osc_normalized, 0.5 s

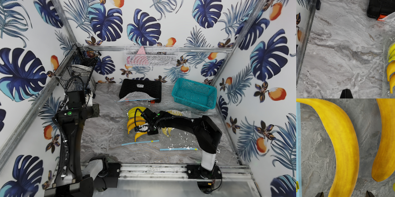R 245 33 68, 17 23 -96, 95 21 22, 47. L 260 351 288, 63 9 -77, 13 -99 0, 0. Camera -122 48 878, 63 -1 -78, 1 -100 2

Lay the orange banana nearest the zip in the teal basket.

[0.062, 0.058, -0.205, 0.000, 0.001, -0.107, -0.01, 0.002, 0.001, 0.002, -0.003, -0.002, 0.005, 1.00]
